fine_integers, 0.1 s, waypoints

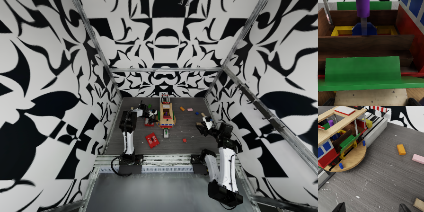R 214 -260 241, 75 47 -46, 53 -85 0, 54. L 373 83 87, -7 -94 -33, -100 7 0, 74. Camera -116 79 904, 62 -1 -78, -1 -100 1
21403,-25979,24125,-23677,-6838,-14357,5438,37296,8311,8703,13942,-14936,9803,7396

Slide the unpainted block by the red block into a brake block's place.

21378,-25934,24061,-23645,-6813,-14399,5470,37661,8847,7738,14526,-15225,9672,3291
